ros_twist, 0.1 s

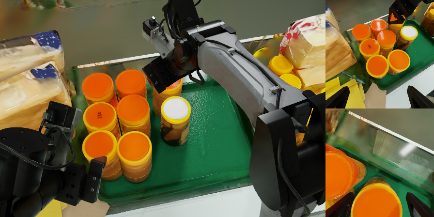R 461 -114 147, 46 22 -86, 47 -88 3, 84. L 234 84 241, 66 -35 -67, -47 -88 0, 92. Camera 1 -24 728, 52 -10 -85, -18 -98 0

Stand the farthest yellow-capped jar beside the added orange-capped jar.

right_twist: {linear: {x: -0.021, y: -0.018, z: 0.157}, angular: {x: 0.05, y: -0.35, z: 0.02}}
right_gripper: {position: 0.084}
left_twist: {linear: {x: 0.000, y: 0.000, z: 0.000}, angular: {x: 0.00, y: 0.00, z: 0.00}}
left_gripper: {position: 0.092}
